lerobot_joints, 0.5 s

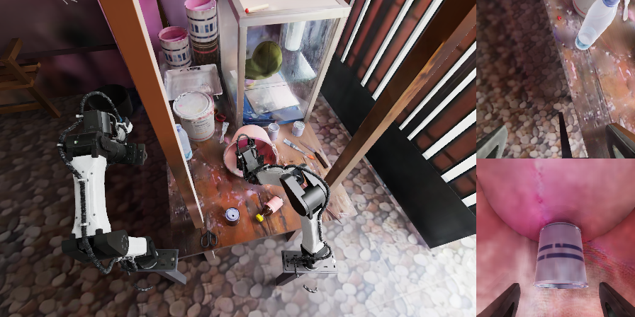R joints 37 116 66 6 31 24, 451 -83 53, 80 -4 -59, -3 -100 3, 76. L joints 12 78 99 -83 7 12, 281 347 304, 48 -3 -88, -3 -100 1, 94. Camera -172 -15 973, 56 -1 -83, 1 -100 2
{"right_j1.pos": 36.5, "right_j2.pos": 116.0, "right_j3.pos": 66.2, "right_j4.pos": 5.9, "right_j5.pos": 30.7, "right_j6.pos": 23.8, "right_grip.pos": 81, "left_j1.pos": 12.0, "left_j2.pos": 77.7, "left_j3.pos": 98.8, "left_j4.pos": -83.2, "left_j5.pos": 7.2, "left_j6.pos": 11.8, "left_grip.pos": 99}

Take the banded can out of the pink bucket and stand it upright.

{"right_j1.pos": 34.0, "right_j2.pos": 122.4, "right_j3.pos": 71.1, "right_j4.pos": 8.6, "right_j5.pos": 29.3, "right_j6.pos": 23.5, "right_grip.pos": 80, "left_j1.pos": 12.0, "left_j2.pos": 77.7, "left_j3.pos": 98.8, "left_j4.pos": -83.2, "left_j5.pos": 7.2, "left_j6.pos": 11.8, "left_grip.pos": 100}
